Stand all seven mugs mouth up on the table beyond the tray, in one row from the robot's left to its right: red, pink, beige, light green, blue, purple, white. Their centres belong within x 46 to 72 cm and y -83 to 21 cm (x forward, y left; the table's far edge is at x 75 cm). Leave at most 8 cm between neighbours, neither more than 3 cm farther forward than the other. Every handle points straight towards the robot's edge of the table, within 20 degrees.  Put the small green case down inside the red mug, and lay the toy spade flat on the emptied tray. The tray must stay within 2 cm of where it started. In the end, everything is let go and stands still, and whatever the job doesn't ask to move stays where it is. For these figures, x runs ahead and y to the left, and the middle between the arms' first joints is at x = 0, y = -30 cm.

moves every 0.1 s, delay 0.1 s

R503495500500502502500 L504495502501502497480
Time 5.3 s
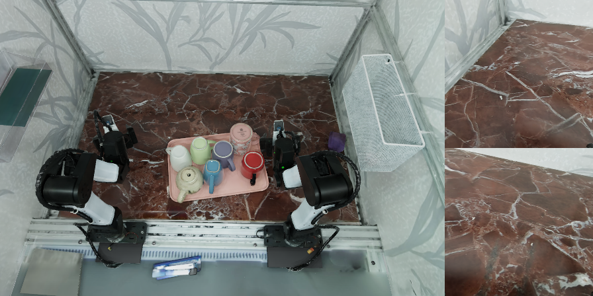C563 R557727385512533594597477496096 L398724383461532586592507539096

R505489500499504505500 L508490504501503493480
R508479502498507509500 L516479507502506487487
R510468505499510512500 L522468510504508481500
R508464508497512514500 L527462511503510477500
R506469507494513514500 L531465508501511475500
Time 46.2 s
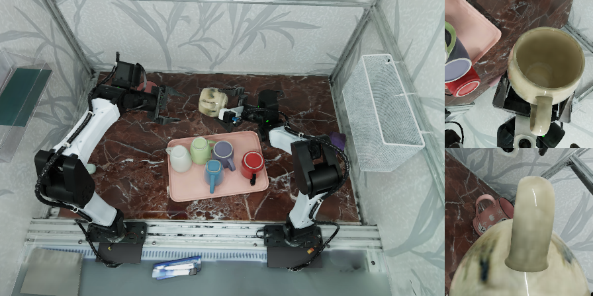C563 R496692390407509537517422561096 L468681380579557524520439577074

R501472500512498505490 L517462495513506491500
R501472500512498505490 L517462495513506491500
R501473500511498504490 L516462495513507491500
R502474500511498504490 L516463494512507492500
R501475500511499504490 L516463494512507492500
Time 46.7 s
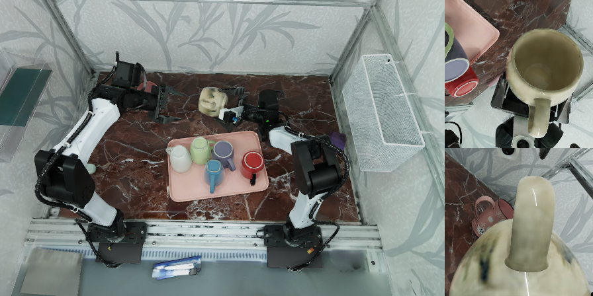C563 R496692390407508536517422560096 L468681380579556524520439577074

R501475501510499504490 L516463494512507492500
R501475501510499504490 L516463494512507492500
R501476501510499504490 L516463494512507492500
R501476501510499504490 L516463494512507492500
R501476501510499503490 L516463494512507492500
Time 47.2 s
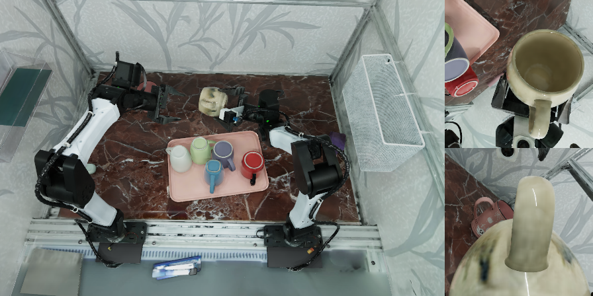C563 R496691390407507536517422560096 L468681380580556524520439577074

R501477501510499503490 L514465495512506492500
R501477501510500503490 L510470497510504494500
R501477501510500503490 L505480499507502496500
R501477501510500503490 L503490501504500498500
R502477501510500503490 L502494501
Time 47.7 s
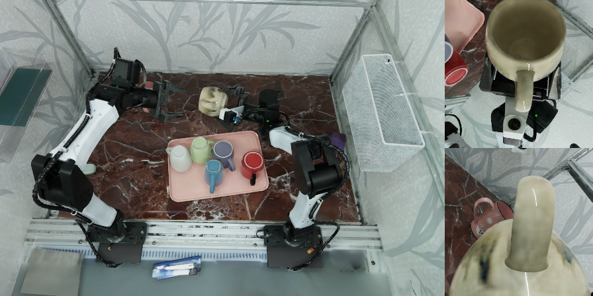C563 R496691390407507536517422560096 L471673378584549524520432570074

R502477501510500503490 L502494501
R501478501509500503490 L501495500
R501479501509500503490 L501495500
R501479501508500503490 L501495500
R501480501508500503490 L501495500
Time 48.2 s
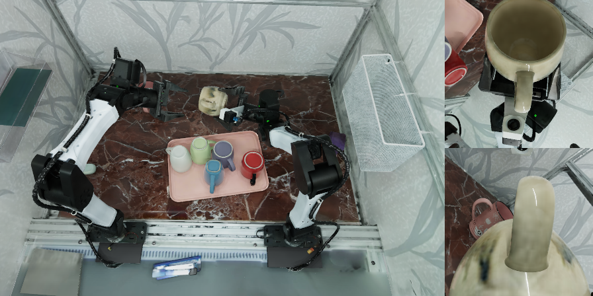C563 R496691390407506536517421559096 L471673378584549524520431570074

R501480501508500503490 L501495500
R501480501508500503490 L501495500
R501480501508500503490 L501496500
R501481501508500503490
R501481500508500503490
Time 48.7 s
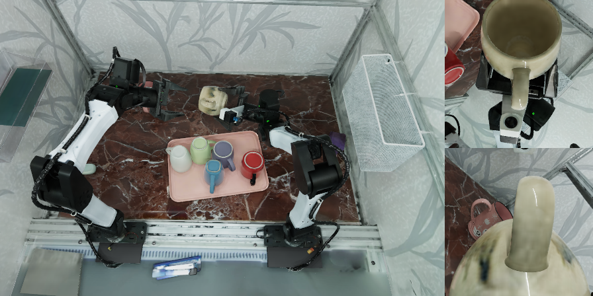C563 R496690390407506536517420558096 L472671378584547526519430568074

R501481500507500503490 L500503501
R501482500507500502490 L500503500
R501482500507500502490 L500503500
R501482500507500502490 L500504500
R501484500506500502490 L508507503501501501500
R501485500506500502490 L517511506504502502500
